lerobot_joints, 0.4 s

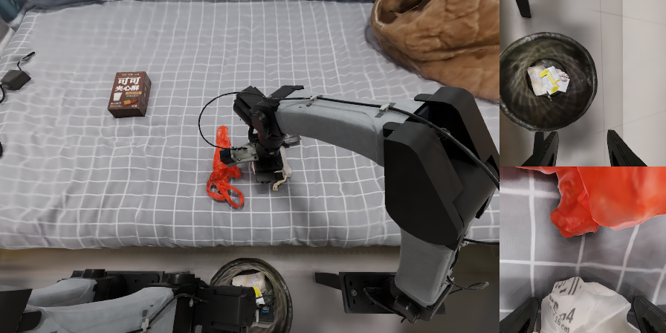R joints 41 124 89 -53 -5 -58, 306 -31 565, -2 9 -100, 99 14 0, 92. L joints -91 98 27 1 21 -6, -68 41 506, -37 -31 -88, -93 5 37, 48. Camera 57 -3 1113, 41 1 -91, 0 -100 -1
{"right_j1.pos": 40.5, "right_j2.pos": 123.6, "right_j3.pos": 89.4, "right_j4.pos": -53.1, "right_j5.pos": -4.6, "right_j6.pos": -57.7, "right_grip.pos": 100, "left_j1.pos": -91.4, "left_j2.pos": 98.1, "left_j3.pos": 26.7, "left_j4.pos": 1.2, "left_j5.pos": 21.3, "left_j6.pos": -6.0, "left_grip.pos": 52}

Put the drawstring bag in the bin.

{"right_j1.pos": 40.1, "right_j2.pos": 123.2, "right_j3.pos": 86.6, "right_j4.pos": -51.4, "right_j5.pos": -4.7, "right_j6.pos": -59.2, "right_grip.pos": 100, "left_j1.pos": -90.4, "left_j2.pos": 90.5, "left_j3.pos": 26.3, "left_j4.pos": -5.3, "left_j5.pos": 19.0, "left_j6.pos": -10.9, "left_grip.pos": 54}
